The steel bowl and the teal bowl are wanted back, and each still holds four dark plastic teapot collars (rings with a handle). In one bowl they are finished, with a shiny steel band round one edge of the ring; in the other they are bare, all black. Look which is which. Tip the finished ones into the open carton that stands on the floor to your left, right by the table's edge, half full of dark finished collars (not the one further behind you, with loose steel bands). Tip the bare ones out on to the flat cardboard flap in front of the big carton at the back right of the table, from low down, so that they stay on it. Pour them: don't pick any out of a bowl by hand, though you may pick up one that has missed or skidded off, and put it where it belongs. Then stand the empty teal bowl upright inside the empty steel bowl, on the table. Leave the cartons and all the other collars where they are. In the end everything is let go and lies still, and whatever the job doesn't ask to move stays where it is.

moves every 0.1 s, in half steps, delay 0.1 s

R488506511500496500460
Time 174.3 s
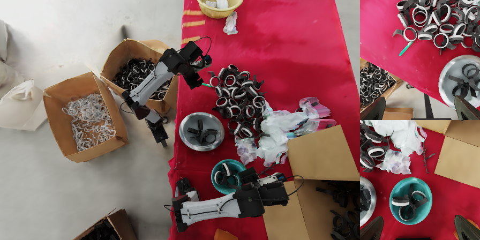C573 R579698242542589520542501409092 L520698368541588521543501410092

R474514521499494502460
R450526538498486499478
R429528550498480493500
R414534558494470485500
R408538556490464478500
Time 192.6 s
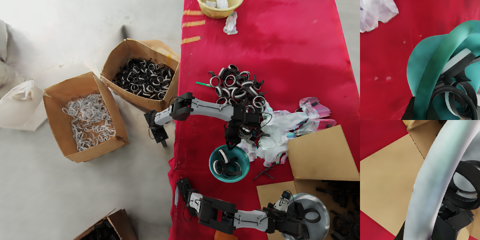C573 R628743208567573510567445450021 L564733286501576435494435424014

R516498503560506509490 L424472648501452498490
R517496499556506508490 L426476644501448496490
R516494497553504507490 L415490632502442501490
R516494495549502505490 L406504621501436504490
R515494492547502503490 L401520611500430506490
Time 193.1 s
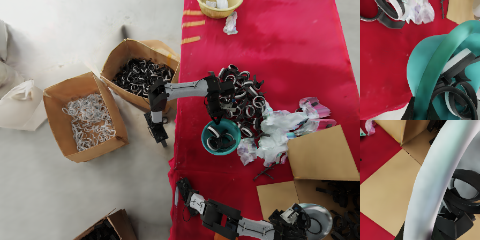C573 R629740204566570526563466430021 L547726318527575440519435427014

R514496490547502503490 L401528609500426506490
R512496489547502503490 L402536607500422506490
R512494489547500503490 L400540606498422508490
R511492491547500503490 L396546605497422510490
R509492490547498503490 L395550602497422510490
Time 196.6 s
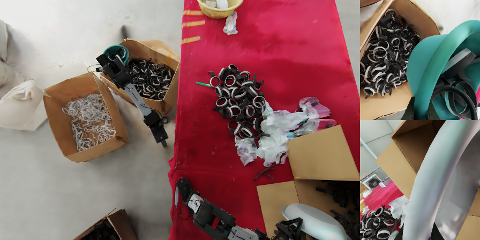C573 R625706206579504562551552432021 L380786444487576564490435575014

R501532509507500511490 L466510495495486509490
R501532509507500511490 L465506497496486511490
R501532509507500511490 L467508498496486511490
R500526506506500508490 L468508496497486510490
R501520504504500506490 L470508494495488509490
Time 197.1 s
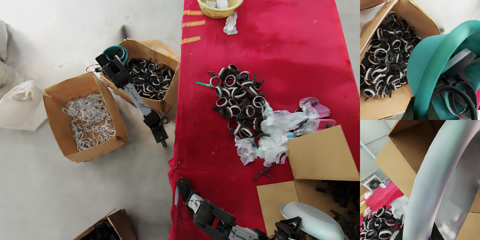C573 R625708206579504561549555433021 L378787444486576563489435575014

R502514501 L477506494496490507490
R502510501 L483504494496494505490
R503508499 L490502497
R503508499 L494500498
R503506499
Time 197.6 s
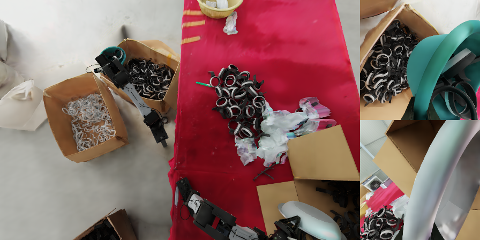C573 R625709207579505561548557433021 L375788443480577561487437576014

R503508499
R503508499
R500506500
hold
hold
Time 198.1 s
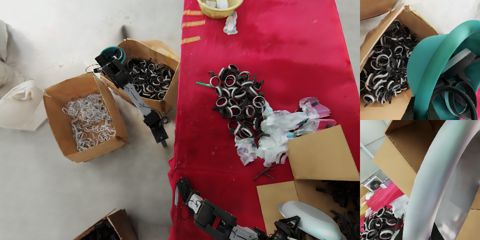C573 R625710207579505561548557434021 L374788443480577561487437576014

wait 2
R488496517498498499490 L501500504499502502490
R476492536 L498498508498502506490
R450480568495494496490 L496500513492506512490
R430454591492492491490 L494502517483510520490
R410434614485488480490 L493510521476514530490
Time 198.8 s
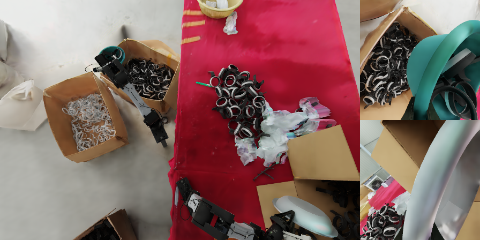C573 R621713213578508563546561436021 L373788444479577560489437577014

R400434625482488477490 L498516525469518538490
R393446627478484476490 L508524528462522544490
R393456623475484475490 L513530525457522547490
R393464616469482471490 L513532523454522550490
R391468614466480470490 L509532518455520555490
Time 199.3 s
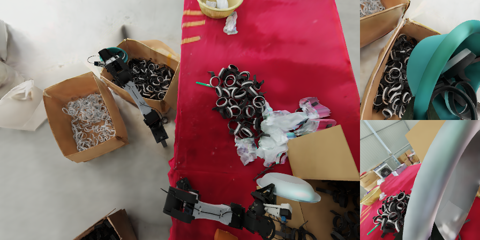C573 R599704242568508573560551439021 L373792450469582547510453588014

R394476606463478471490 L509530518456518557490
R396484599461476472490 L511528516455518559490
R397498590456476475490 L513526519457516562490
R397500584452474474490 L515522518459516562490
R402498569445474467490 L516520516461514561490
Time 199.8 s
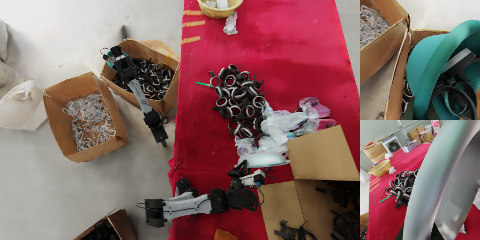C573 R573708267548525584575538446021 L377800456449579534535483592014

R410496557443472462490 L517520512461512561490
R421506537440474457490 L520512511463510562490
R429518525440476457490 L523504507466508560490
R440524510440476453490 L527494507467508561490
R448524504442476452490 L530486506467506561490
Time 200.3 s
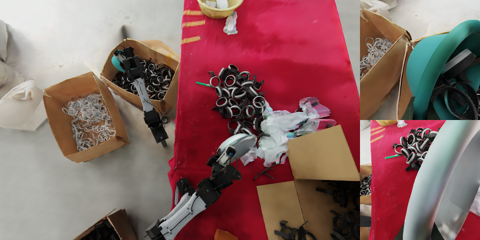C573 R549720280526557578591512461021 L384806462430565531549512586014

R458522499444474446490 L531484502467506561490
R465522499447474445490 L535486497467504561490
R471526499447474443490 L536490493468502559490
R475524498450474440490 L538498485464500558490
R475522500455472437490 L540504481465500556490
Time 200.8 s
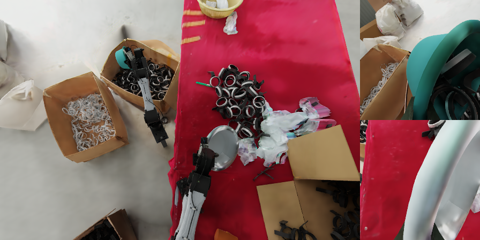C573 R532733281523579556597477492021 L391804469416541535550536579014

R475524500459470434490 L540506481466500554490
R475532500463470433490 L541506484468498553490
R475544500465470432490 L541508484469498551490
R487558494469476435490 L543514485467498548490
R500568487474484439490 L544522483466498546490
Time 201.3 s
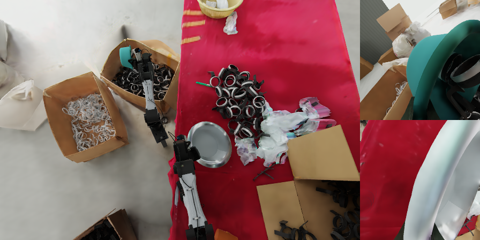C573 R519745282537584539579449534021 L399803471409512539539554574014

R511564491487492449490 L541522484467498542490
R514562496495498458490 L540520486469498538490
R521550499504504470490 L535516488470498532490
R525540500507506477490 L531514489472498529490
R527528502510508482490 L524518491473498519490
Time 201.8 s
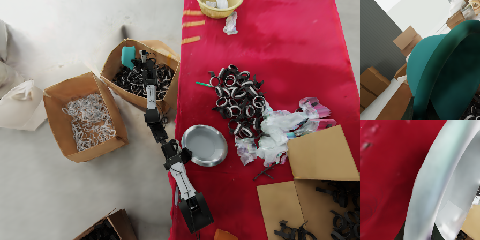C573 R515762281551579534563439547021 L405802471409490540524566571014

R522524503507506484490 L520520492475498513490
R520514504509506486490 L517520493481500506490
R515510505508504490490 L516520495486500504490
R513506500504504493490 L516524495487500500490
R512502496502504494490 L516524495489500501490
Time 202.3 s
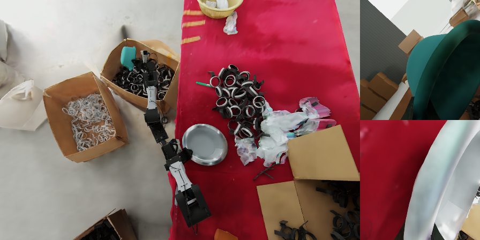C573 R516767284554575539562434542021 L405801470409487540518573566014

R511500493500504494490 L516524495492502499490
R511500493500504494490 L515524494492500499490
R511500493500504494490 L509522492494500500490
R511500493500504494490 L501520492494498498490
R511500493499504496490 L498514493
